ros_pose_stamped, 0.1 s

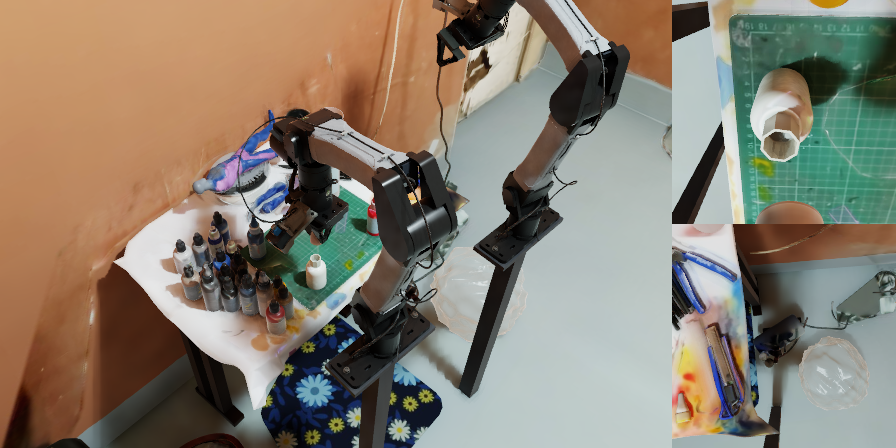R 269 -255 302, 44 0 -90, 0 -100 0, 92. L 199 188 134, -1 -1 -100, 99 11 -2, 25. Camera -404 688 1018, 50 -45 -74, -67 -74 0
right_pose: {position: {x: 0.2688, y: -0.2553, z: 0.3019}, orientation: {x: -0.974, y: 0.002, z: -0.227, w: 0.001}}
right_gripper: {position: 0.0921}
left_pose: {position: {x: 0.1995, y: 0.1878, z: 0.1335}, orientation: {x: -0.666, y: -0.746, z: 0.007, w: 0.003}}
left_gripper: {position: 0.0246}

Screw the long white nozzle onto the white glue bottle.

right_pose: {position: {x: 0.2689, y: -0.2552, z: 0.3022}, orientation: {x: -0.974, y: 0.002, z: -0.227, w: 0.001}}
right_gripper: {position: 0.0922}
left_pose: {position: {x: 0.1917, y: 0.2006, z: 0.1211}, orientation: {x: -0.625, y: -0.781, z: 0.002, w: -0.006}}
left_gripper: {position: 0.0140}
